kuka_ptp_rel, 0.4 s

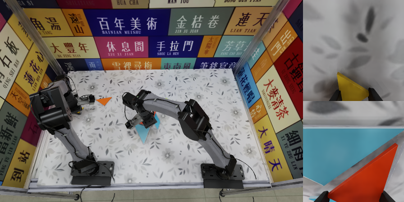R joints 58 136 113 -71 9 -61, 255 52 23, 9 -14 -99, 87 49 1, 66. L joints 24 110 70 -49 1 91, 309 453 14, 1 0 -100, -92 -39 -1, 34. Camera -141 35 906, 51 0 -86, 2 -100 1

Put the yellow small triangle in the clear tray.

R: PTP_REL {A1 0.81, A2 1.59, A3 2.92, A4 -1.35, A5 -0.09, A6 0.88}
R: GRIP(59.5)
L: GRIP(28.4)
